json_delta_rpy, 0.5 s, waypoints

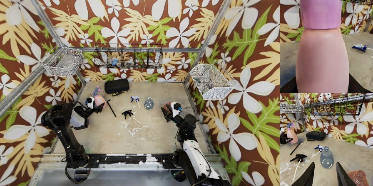R 294 -231 209, 83 55 -8, 55 -84 -4, 42. L 422 292 78, 86 -49 -12, -49 -87 5, 79. Camera -48 -54 797, 62 -1 -78, 0 -100 1

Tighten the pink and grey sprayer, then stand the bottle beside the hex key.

{"right": {"position": {"x": 1.3, "y": 0.6, "z": 7.0}, "rotation": {"roll": -0.8, "pitch": -1.6, "yaw": 0.0}, "grip": 0.45}, "left": {"position": {"x": 16.0, "y": 24.9, "z": -12.3}, "rotation": {"roll": 0.6, "pitch": -1.8, "yaw": -2.3}, "grip": 0.72}}
